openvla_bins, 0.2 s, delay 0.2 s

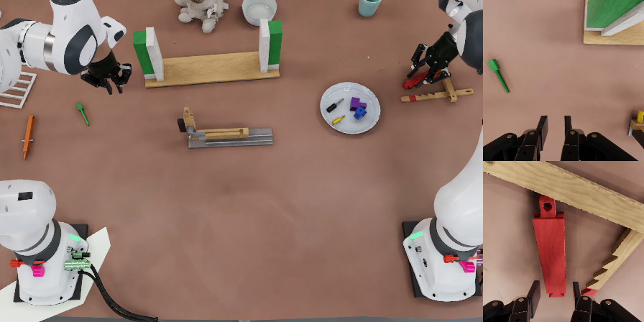R 555 -261 1434, -44 57 69, 46 81 -37, 42. L -354 -202 1252, 2 41 91, 99 -12 3, 23. Camera 1232, -1 -41 -91

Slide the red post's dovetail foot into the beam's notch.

127 129 129 128 128 128 118 128 128 128 128 128 128 69
